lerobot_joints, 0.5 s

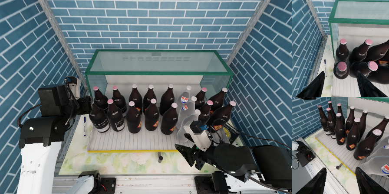R joints 86 51 72 -60 32 28, 107 -83 345, 59 60 -53, 69 -72 -6, 58. L joints 4 59 82 -57 0 0, 285 329 368, 83 7 -55, 8 -100 0, 64. Camera -61 61 798, 65 -2 -76, -1 -100 1
{"right_j1.pos": 85.7, "right_j2.pos": 51.2, "right_j3.pos": 72.3, "right_j4.pos": -60.0, "right_j5.pos": 31.8, "right_j6.pos": 27.8, "right_grip.pos": 64, "left_j1.pos": 4.4, "left_j2.pos": 59.4, "left_j3.pos": 82.0, "left_j4.pos": -56.8, "left_j5.pos": -0.3, "left_j6.pos": 0.0, "left_grip.pos": 69}

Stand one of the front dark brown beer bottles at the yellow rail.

{"right_j1.pos": 63.2, "right_j2.pos": 56.8, "right_j3.pos": 89.7, "right_j4.pos": -75.2, "right_j5.pos": 16.6, "right_j6.pos": 15.1, "right_grip.pos": 65, "left_j1.pos": 4.4, "left_j2.pos": 59.3, "left_j3.pos": 82.0, "left_j4.pos": -56.8, "left_j5.pos": -0.3, "left_j6.pos": 0.0, "left_grip.pos": 68}
